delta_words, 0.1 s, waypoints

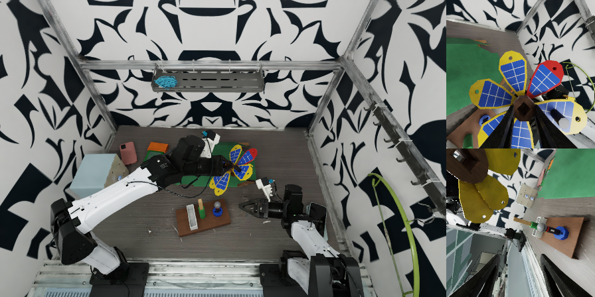R 80 739 311, -98 11 16, 15 92 35, 62. L 16 611 408, 74 55 39, 67 -61 -41, 34. Camera 914, 1 78 62, 100 -1 0

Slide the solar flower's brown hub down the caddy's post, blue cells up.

R right 2 down 6 away 1 tipnear 1 cw 1 tipright 1 close 1 L left 34 down 13 near 24 tipaway 3 tipleft 15 close 34
